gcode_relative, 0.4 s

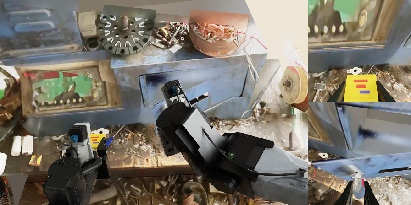R 302 -97 185, 82 4 -58, 5 -100 0, 18. L 344 98 119, 89 -29 -34, -31 -95 0, 47. Camera 3 -2 712, 56 -11 -82, -29 -95 -8

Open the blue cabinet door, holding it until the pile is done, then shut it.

T1 G91 G1 X-53.4 Y-31.8 Z-0.1 A0.4 B0.0 C18.1 S12.9
T2 G91 G1 X0.0 Y0.0 Z0.0 A0.0 B0.0 C0.0 S43.4
